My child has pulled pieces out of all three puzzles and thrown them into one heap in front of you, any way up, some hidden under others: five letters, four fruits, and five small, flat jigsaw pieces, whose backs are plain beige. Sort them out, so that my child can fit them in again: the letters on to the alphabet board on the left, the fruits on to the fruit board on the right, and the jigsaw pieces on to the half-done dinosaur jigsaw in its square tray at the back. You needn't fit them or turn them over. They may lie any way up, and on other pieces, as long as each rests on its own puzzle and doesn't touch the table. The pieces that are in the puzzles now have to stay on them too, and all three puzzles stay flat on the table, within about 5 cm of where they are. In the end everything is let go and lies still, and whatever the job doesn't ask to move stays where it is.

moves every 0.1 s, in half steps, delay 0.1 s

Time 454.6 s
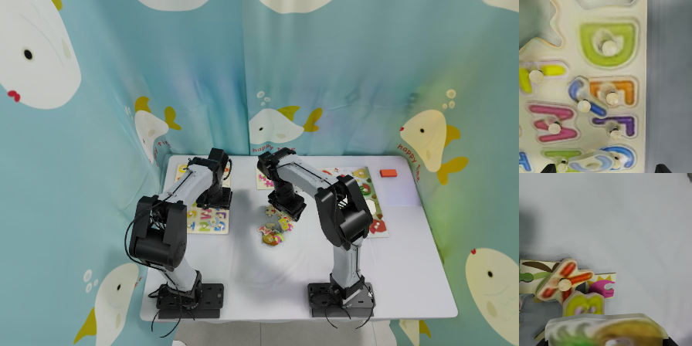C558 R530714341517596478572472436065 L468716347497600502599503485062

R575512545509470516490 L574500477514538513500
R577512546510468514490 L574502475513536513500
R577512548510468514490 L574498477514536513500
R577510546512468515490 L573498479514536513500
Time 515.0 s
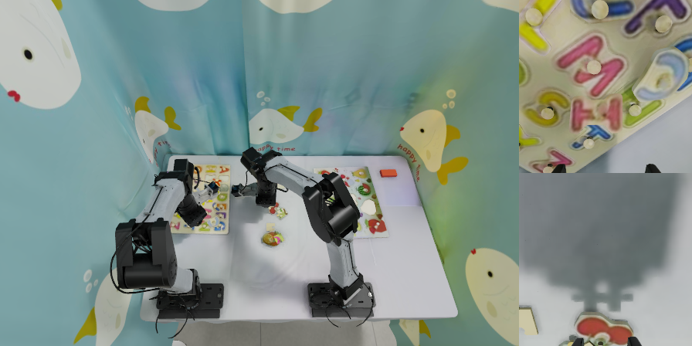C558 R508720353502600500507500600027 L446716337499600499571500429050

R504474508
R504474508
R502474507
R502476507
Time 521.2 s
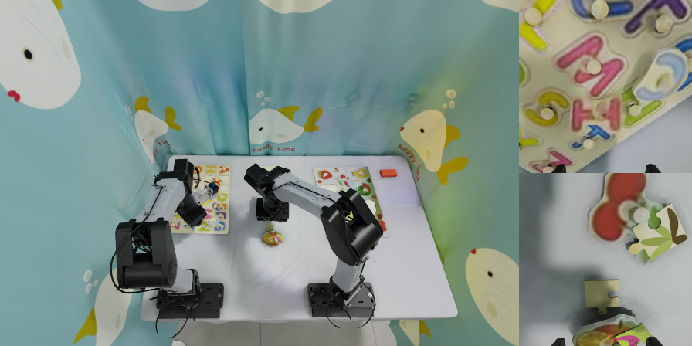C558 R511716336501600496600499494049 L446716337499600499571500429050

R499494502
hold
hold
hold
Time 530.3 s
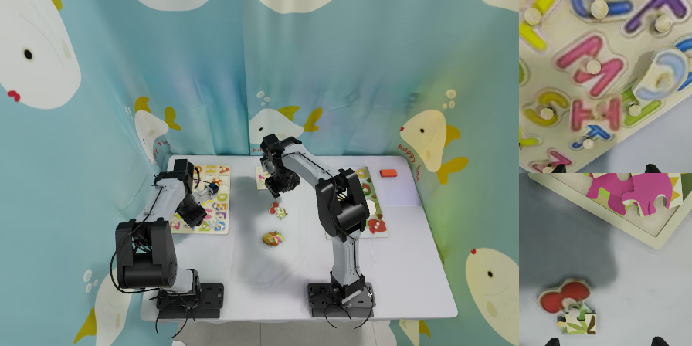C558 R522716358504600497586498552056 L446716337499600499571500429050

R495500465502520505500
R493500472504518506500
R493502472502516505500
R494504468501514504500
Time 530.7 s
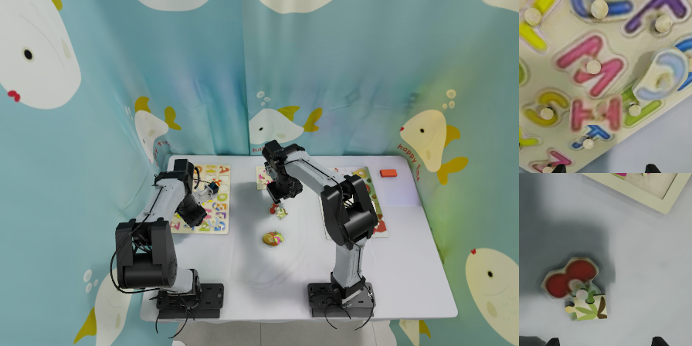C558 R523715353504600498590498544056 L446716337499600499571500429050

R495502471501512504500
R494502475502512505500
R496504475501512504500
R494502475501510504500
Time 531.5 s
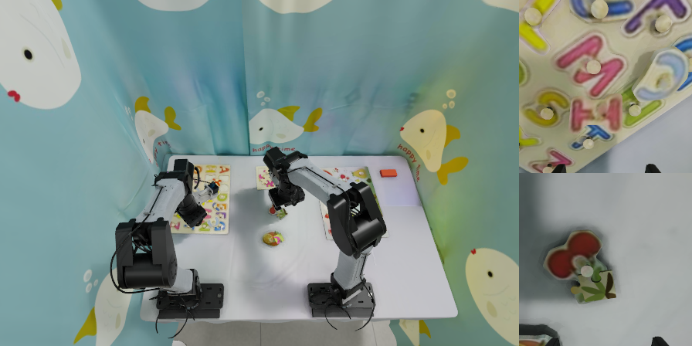C558 R523715348503600498593498537056 L446716337499600499571500429050

R491504490
R493504491
R493504491
R494504492
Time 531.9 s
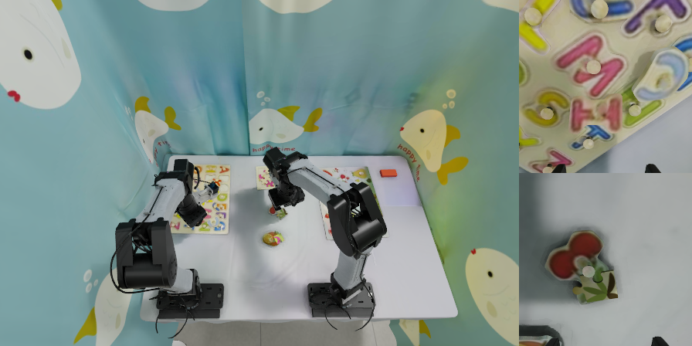C558 R523715347502600498593499536056 L446716337499600499571500429050

R496502494
hold
hold
hold
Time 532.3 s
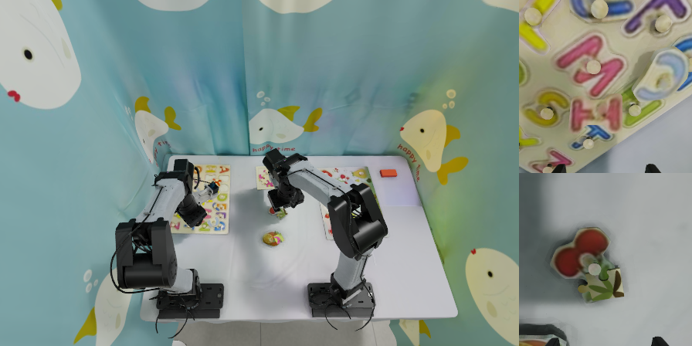C558 R522715347501600498593500536056 L446716337499600499571500429050

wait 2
R501516498
R501534496
R499548496
R498554499
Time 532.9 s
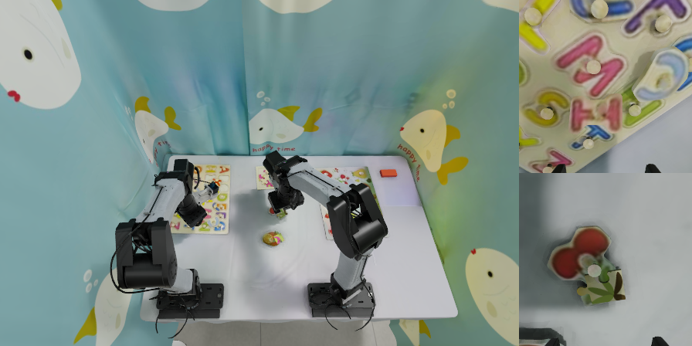C558 R523719345501600498593500536056 L446716337499600499571500429050

R494556504
R496560507
R496556505
R498548506
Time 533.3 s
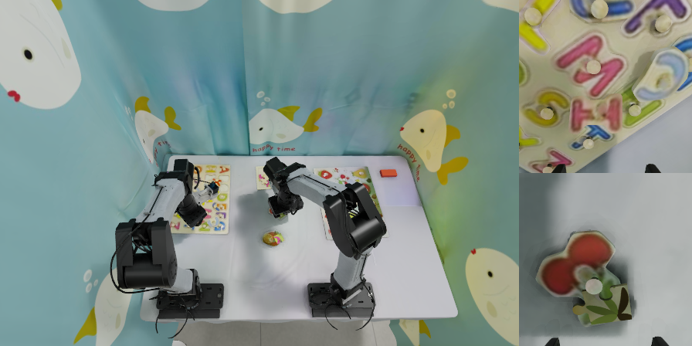C558 R523725345501600499593500536056 L446716337499600499571500429050

R496534505
R498526506
R499522502
R503520499
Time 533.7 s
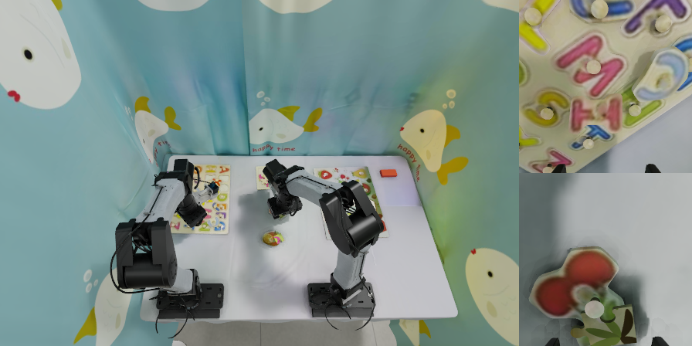C558 R522727346500600501593500536056 L446716337499600499571500429050

R503520497495500496500
R503520497495500496500
R503518497495500496469
R503510499497500497469
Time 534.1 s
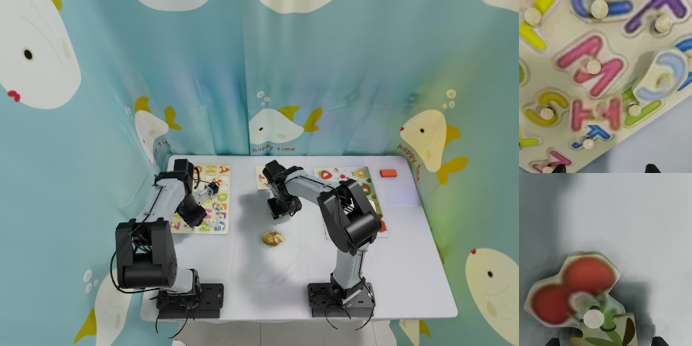C558 R522730346501600499593500536041 L446716337499600499571500429050

R500504500498500499482
R500504500500500500486
R499492502500500500486
R499482504500500500486
R498460506
R497438508
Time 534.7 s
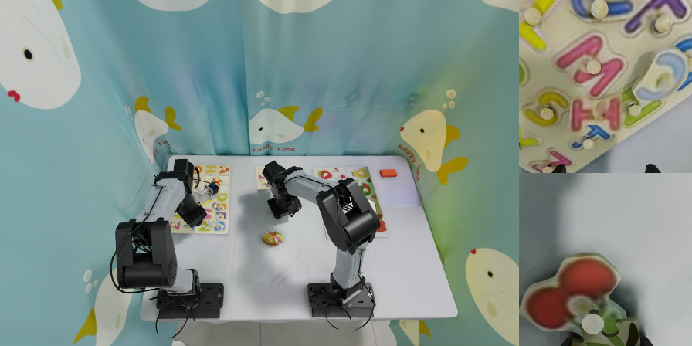C558 R522729346501600498593500536039 L446716337499600499571500429050

R492422523
R491412531
R496430524
R506458508
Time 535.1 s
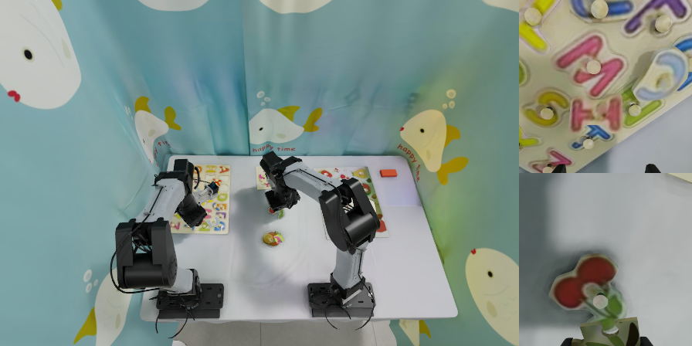C558 R519719352499600501593500536039 L446716337499600499571500429050

R514482490493498496490
R512488489495498496490
R508488496
R506488500
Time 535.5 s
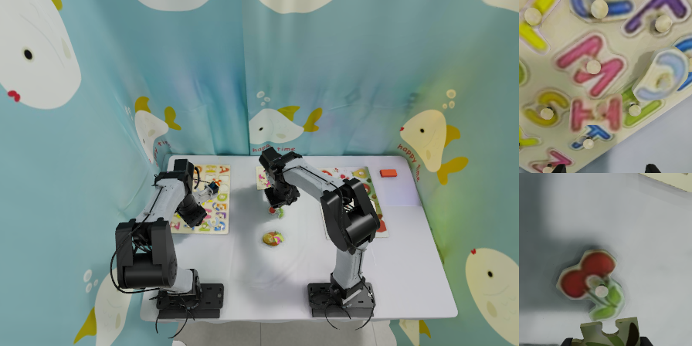C558 R520718350501600498593500536039 L446716337499600499571500429050

R503488503
R502490505
R501490504
R501494504
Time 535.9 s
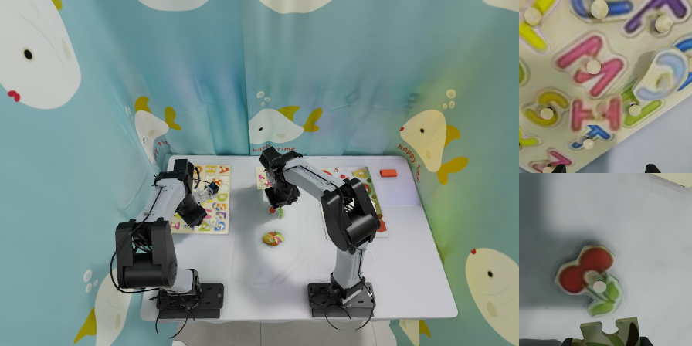C558 R520717350501600498593500536039 L446716337499600499571500429050

R501494503
R499494502
R499496502
R499496502
R499496502
R499496502
R499496502
hold
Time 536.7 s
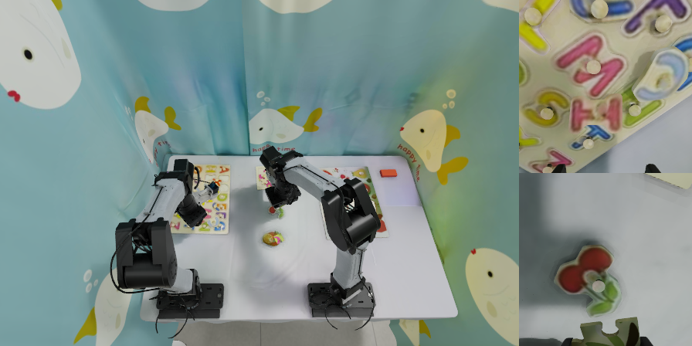C558 R520717350501600498593500537039 L446716337499600499571500429050

hold
hold
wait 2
R493500527
R486500552498500499490
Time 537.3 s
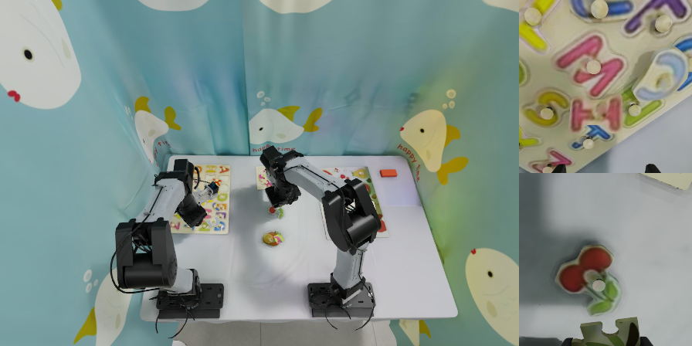C558 R519715352500600500593500537039 L446716337499600499571500429050

R481504574
R483522573491500495490
R489532557486500493490
R489530556486498493490
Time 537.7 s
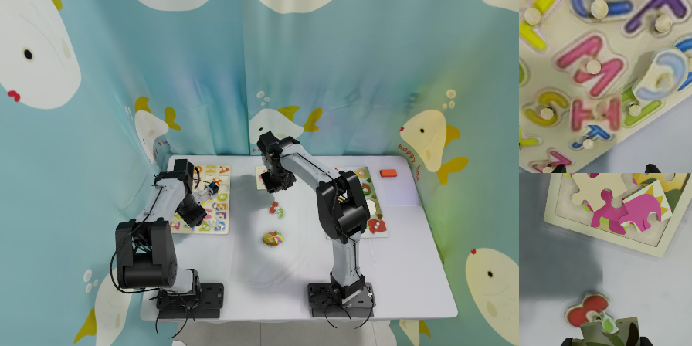C558 R515714367499600502593500536039 L446716337499600499571500429050

R489530556486498493490
R489534556486498493490
R493558544486498493490
R498578531484498492490
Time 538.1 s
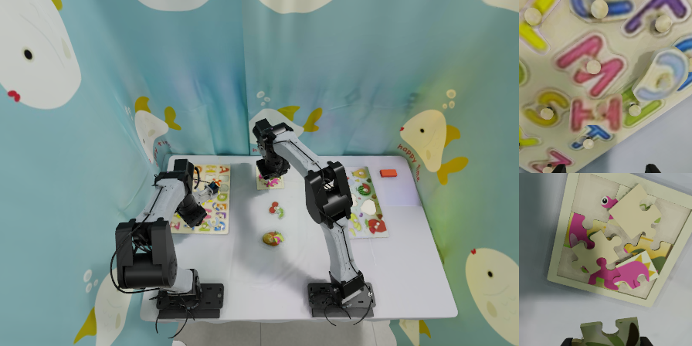C558 R511714378499600503593500536039 L446716337499600499571500429050

R504580508484498492505
R507572498486500493500
R507554492489500494500
R504544493492500497500
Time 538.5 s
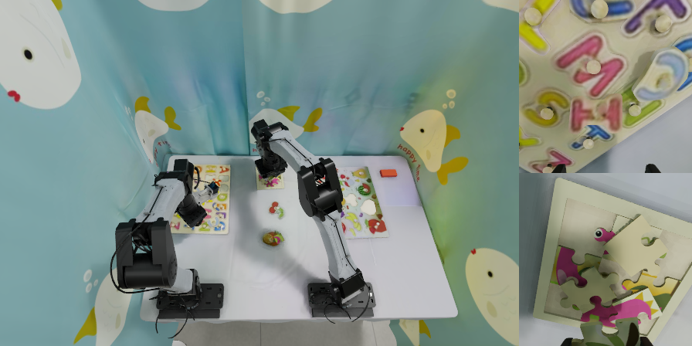C558 R511721380501600499593500536039 L446716337499600499571500429050

R504542495492500497500
R504542495492500497500
R505542491491500497514
R505540491491500497511
